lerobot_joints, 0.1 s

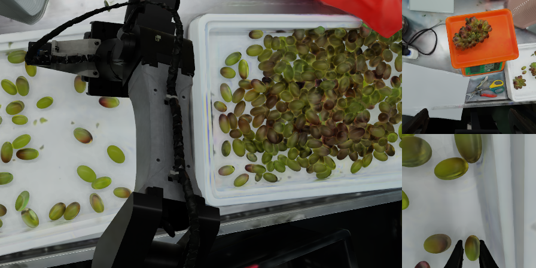R joints -14 140 104 -52 -9 -100, 453 -304 28, 7 14 -99, 99 -9 5, 21. L joints 13 78 99 -84 7 11, 275 254 385, 47 -1 -88, 0 -100 2, 93. Camera 377 -51 1054, -4 -38 -92, -4 -92 39
{"right_j1.pos": -14.5, "right_j2.pos": 140.1, "right_j3.pos": 103.5, "right_j4.pos": -51.8, "right_j5.pos": -8.6, "right_j6.pos": -100.1, "right_grip.pos": 22, "left_j1.pos": 13.2, "left_j2.pos": 77.5, "left_j3.pos": 99.0, "left_j4.pos": -84.4, "left_j5.pos": 6.7, "left_j6.pos": 11.0, "left_grip.pos": 100}

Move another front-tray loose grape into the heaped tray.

{"right_j1.pos": -14.6, "right_j2.pos": 140.1, "right_j3.pos": 103.5, "right_j4.pos": -50.8, "right_j5.pos": -8.8, "right_j6.pos": -99.7, "right_grip.pos": 17, "left_j1.pos": 13.2, "left_j2.pos": 77.5, "left_j3.pos": 99.0, "left_j4.pos": -84.4, "left_j5.pos": 6.7, "left_j6.pos": 11.0, "left_grip.pos": 100}
